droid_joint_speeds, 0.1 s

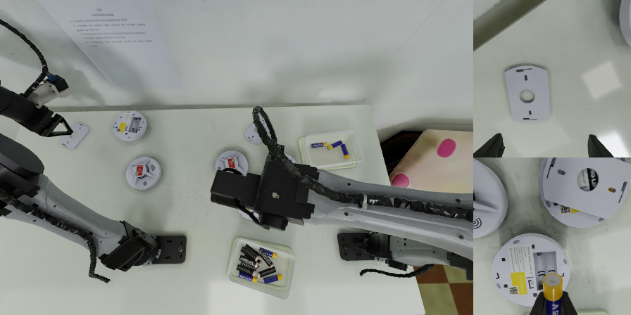R joints 74 104 85 -72 13 87, 126 -3 107, 21 -9 -97, -22 -97 4, 13. L joints 41 122 108 -74 7 72, 332 568 97, 10 -6 -99, -52 -85 0, 71. Camera 43 73 624, 33 -1 -94, -2 -100 0

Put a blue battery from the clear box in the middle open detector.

[0.02, 0.03, -0.15, 0.21, -0.01, -0.07, 0.91, 0.04, 0.12, 0.01, 0.10, -0.02, -0.04, 0.23]
